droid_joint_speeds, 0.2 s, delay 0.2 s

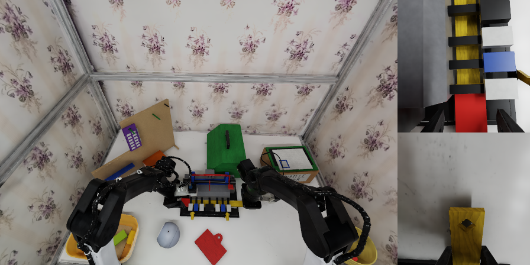R joints 22 109 69 -49 2 112, 316 -177 27, 4 -1 -100, -100 -2 -4, 25. L joints -19 106 63 -35 31 68, 311 105 39, 0 -54 -84, -100 1 0, 54. Camera -55 17 851, 69 4 -72, 5 -100 -1

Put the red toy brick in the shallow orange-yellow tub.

[0.00, 0.00, 0.00, 0.00, 0.00, 0.00, 1.00, 0.01, 0.02, 0.03, -0.05, 0.03, 0.03, 0.41]
